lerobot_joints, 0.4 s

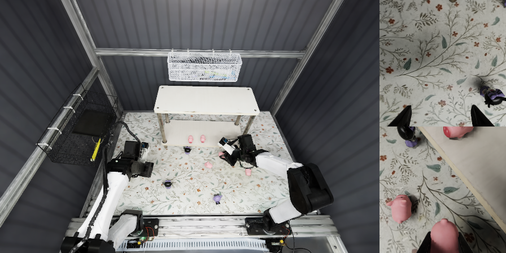R joints 17 90 46 -9 -23 -28, 340 -132 70, 41 55 -73, 79 -61 -1, 27. L joints -5 58 50 -57 3 7, 231 278 142, 41 -9 -91, -20 -98 0, 66. Camera -118 70 885, 64 -1 -77, -1 -100 1
{"right_j1.pos": 16.8, "right_j2.pos": 89.8, "right_j3.pos": 46.0, "right_j4.pos": -9.4, "right_j5.pos": -23.4, "right_j6.pos": -28.0, "right_grip.pos": 29, "left_j1.pos": -5.3, "left_j2.pos": 58.0, "left_j3.pos": 50.1, "left_j4.pos": -57.3, "left_j5.pos": 3.0, "left_j6.pos": 6.9, "left_grip.pos": 71}

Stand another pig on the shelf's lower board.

{"right_j1.pos": 20.2, "right_j2.pos": 88.8, "right_j3.pos": 52.8, "right_j4.pos": -9.1, "right_j5.pos": -6.0, "right_j6.pos": -7.1, "right_grip.pos": 22, "left_j1.pos": -5.3, "left_j2.pos": 58.0, "left_j3.pos": 50.1, "left_j4.pos": -57.3, "left_j5.pos": 3.0, "left_j6.pos": 6.9, "left_grip.pos": 71}
